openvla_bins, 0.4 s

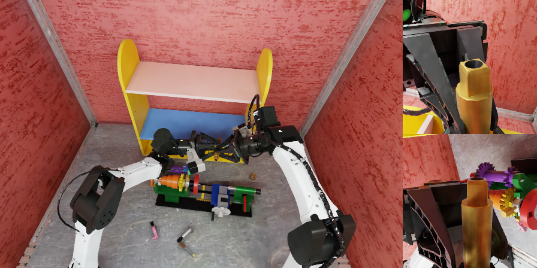R 58 59 707, -83 22 51, 48 74 47, 18. L 57 44 728, 99 -2 -16, 11 79 61, 32. Camera 882, 3 -66 -75

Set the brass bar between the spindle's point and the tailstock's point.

128 128 128 128 128 128 0 128 128 128 128 128 127 87
